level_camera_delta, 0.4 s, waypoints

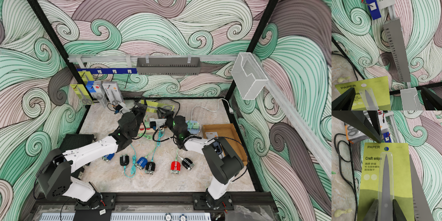R -47 634 529, -62 -5 78, 23 -97 12, 20. L -138 572 521, 14 2 99, 31 -95 -3, 95. Camera 883, -1 77 64, 100 1 0

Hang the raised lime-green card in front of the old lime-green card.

R486462498517498506494 L499500500500500500501
